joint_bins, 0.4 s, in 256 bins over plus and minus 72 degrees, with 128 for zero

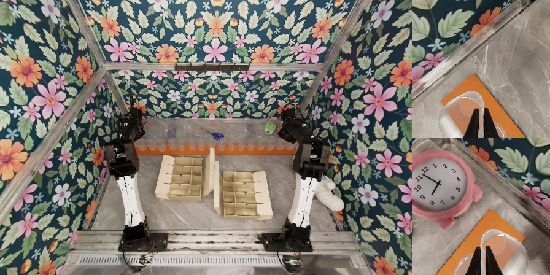R joints -8 132 110 -45 24 35, 521 -454 73, 29 -45 -84, -76 -64 8, 6. L joints 11 134 113 -46 -23 -33, 524 476 73, 28 47 -84, 76 -64 -10, 6. Camera -125 41 883, 63 0 -78, 0 -100 0

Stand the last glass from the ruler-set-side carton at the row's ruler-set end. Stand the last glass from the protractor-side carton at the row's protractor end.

128 127 132 119 128 128 58 128 128 133 118 128 128 44
